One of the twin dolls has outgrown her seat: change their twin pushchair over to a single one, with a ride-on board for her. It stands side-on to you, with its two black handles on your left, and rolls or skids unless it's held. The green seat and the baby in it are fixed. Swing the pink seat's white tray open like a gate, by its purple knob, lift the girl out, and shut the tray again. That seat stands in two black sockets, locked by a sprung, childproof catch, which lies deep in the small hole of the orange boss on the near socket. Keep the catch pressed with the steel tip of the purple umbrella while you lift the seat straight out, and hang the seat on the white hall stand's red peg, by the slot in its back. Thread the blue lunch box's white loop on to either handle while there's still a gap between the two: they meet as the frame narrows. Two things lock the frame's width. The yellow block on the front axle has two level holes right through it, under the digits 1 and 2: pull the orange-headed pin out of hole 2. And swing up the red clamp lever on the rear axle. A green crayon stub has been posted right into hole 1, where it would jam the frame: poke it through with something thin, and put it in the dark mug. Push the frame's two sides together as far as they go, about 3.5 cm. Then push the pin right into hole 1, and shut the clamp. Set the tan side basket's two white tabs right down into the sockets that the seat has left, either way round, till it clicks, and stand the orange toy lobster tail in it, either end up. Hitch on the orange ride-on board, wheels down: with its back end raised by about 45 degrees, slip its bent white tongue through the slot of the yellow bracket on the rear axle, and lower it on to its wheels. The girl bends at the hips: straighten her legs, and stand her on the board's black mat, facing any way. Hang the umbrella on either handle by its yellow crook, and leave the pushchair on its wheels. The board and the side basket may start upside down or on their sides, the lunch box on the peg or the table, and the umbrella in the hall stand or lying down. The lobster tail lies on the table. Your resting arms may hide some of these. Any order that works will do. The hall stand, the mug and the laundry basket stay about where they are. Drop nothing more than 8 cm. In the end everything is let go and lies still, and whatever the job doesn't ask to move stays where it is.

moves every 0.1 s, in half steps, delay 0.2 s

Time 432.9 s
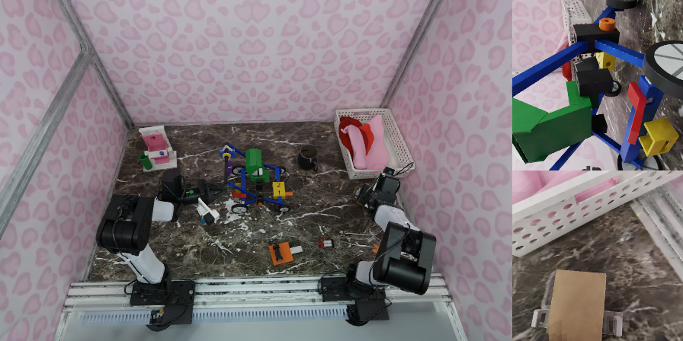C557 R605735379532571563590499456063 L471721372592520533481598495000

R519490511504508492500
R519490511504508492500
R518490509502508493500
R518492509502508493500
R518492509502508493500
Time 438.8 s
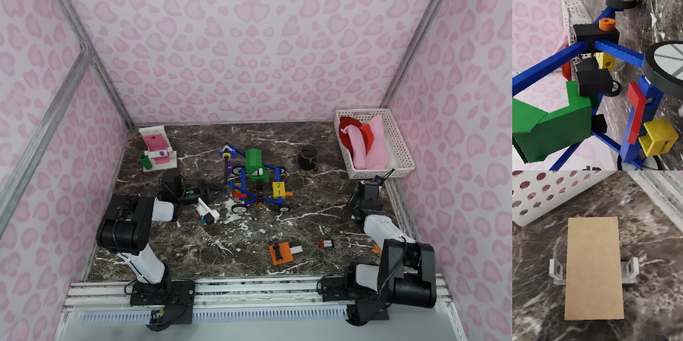C557 R597739372542570558584495446063 L471722372592520533481598495000

R500504526506492501500
R499502524506492501500
R500500523506494501500
R499502521503494500500
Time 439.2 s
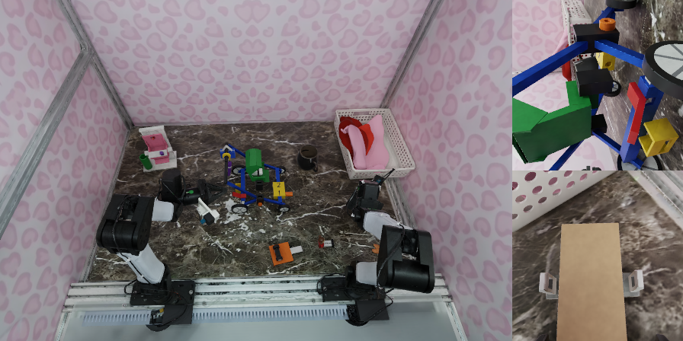C557 R599741375542570558584495446063 L471722372592520533481598495000

R499504521503494500500
R499502521503494500500
R499496521506494501500
R499494521506494501500
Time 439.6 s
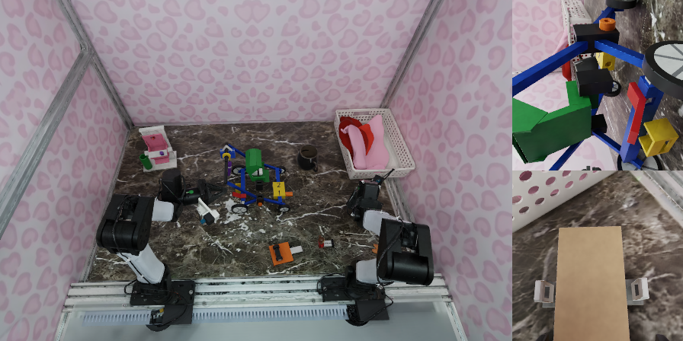C557 R600744376542570558584495445063 L471722372592520533481598495000

R498490520506492501500
R495492517503492500500
R494490515503492500500
R493492513503494500500
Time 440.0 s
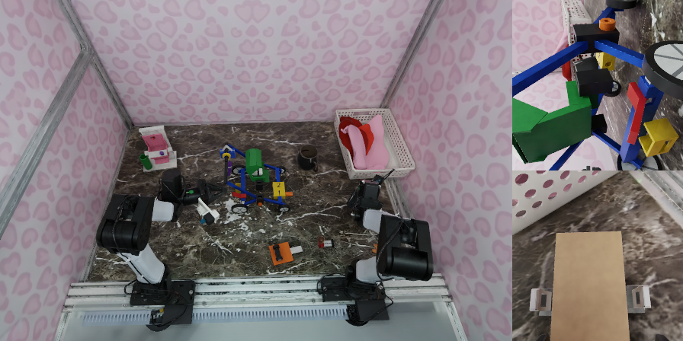C557 R600744377542569558584495445063 L471722372592520533481598495000

R493492513503494500500
R494492512504494502500
R494492512501494502500
R494492512501494502500
R494492512501494502500
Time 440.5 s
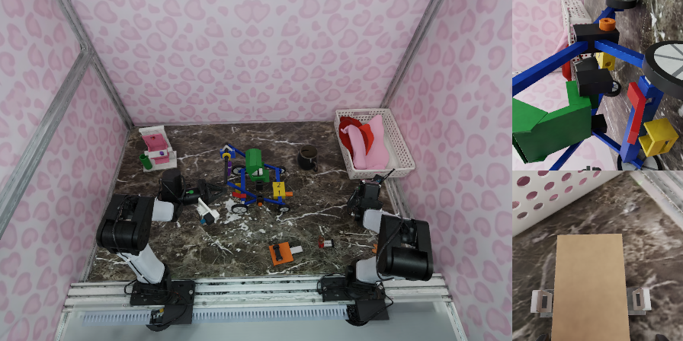C557 R600744377542569559584495446063 L471722372592520533481598495000

R494492512501494502500
R494492512501494502500
R494492512501494502500
R494492512501494502500
R496492511
R496494508
R498498504
hold
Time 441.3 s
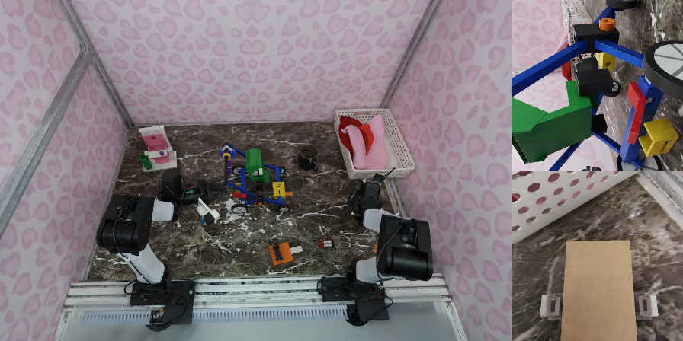C557 R600743378540569560585496447063 L471722372592520533481598495000

hold
R498500501500500500460
R498500501500500500460
R500500500500500500460
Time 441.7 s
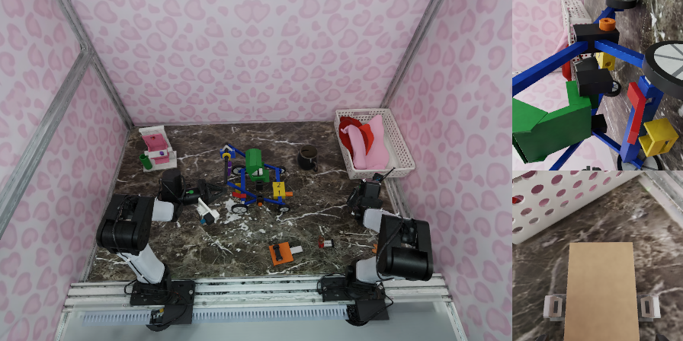C557 R600743378540569561585496448053 L471722372592520533481598495000

R500500500500500500464
R500500500500500500464
R500500500500500500464
R500476500
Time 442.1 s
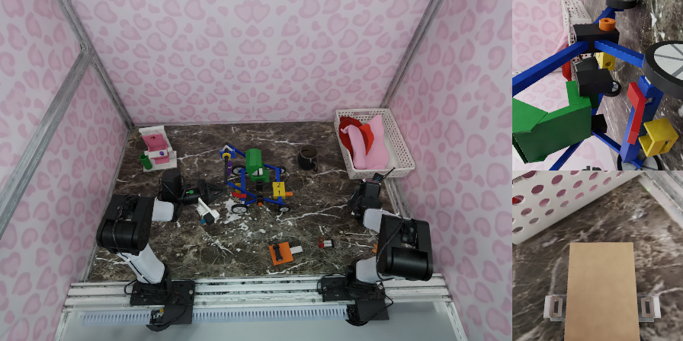C557 R600743379540569561585496448037 L471722372592520533481598495000

R500452500
R493434495495504509490
R488426492491510518490
R478448479483516529490
R471478464473522540490
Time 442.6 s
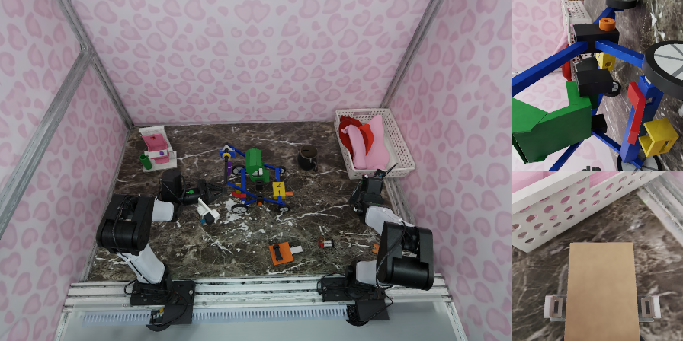C557 R599736380539569560585497448037 L471722372592520533481598495000

R461502455467524545490
R455508454466526548490
R451510458466528548490
R446510459466528548490
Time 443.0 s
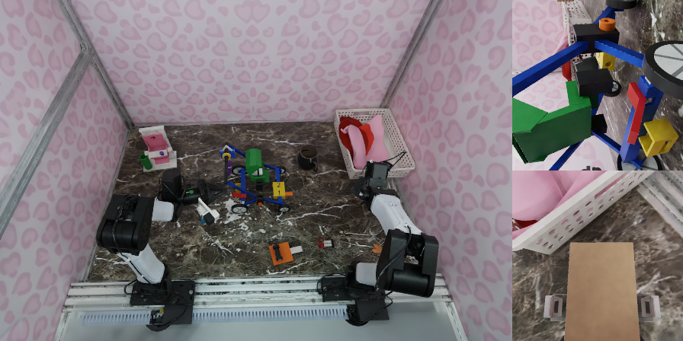C557 R597728379532580551580506440037 L471722372592520533481598495000

R443508461468528549490
R441506462468528549490
R439504462468528549490
R439502462466526548490
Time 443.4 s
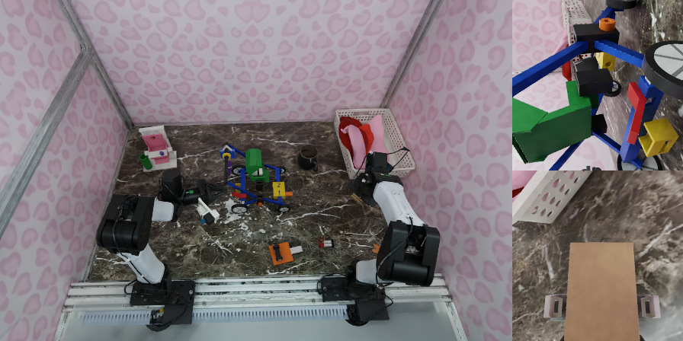C557 R591729376518591537569514429037 L471722372592520533481598495000

R439500462466526548490
R439498462466526548490
R439496462468528549490
R437496463468528549490
